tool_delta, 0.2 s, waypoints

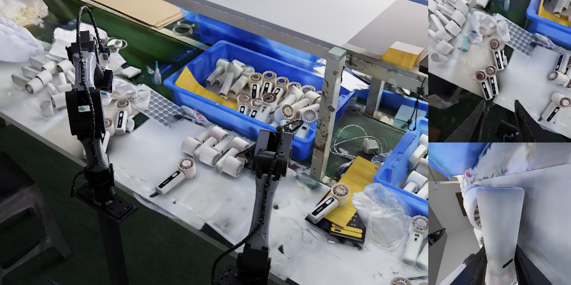R 94 1282 1435, -70 51 50, 39 86 -33, 40. L -373 1062 1546, 11 88 47, 98 0 -22, 47. Camera 1313, 0 64 77, 100 0 0

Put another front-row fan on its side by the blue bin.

R500497508500501503486 L500500500500500500499
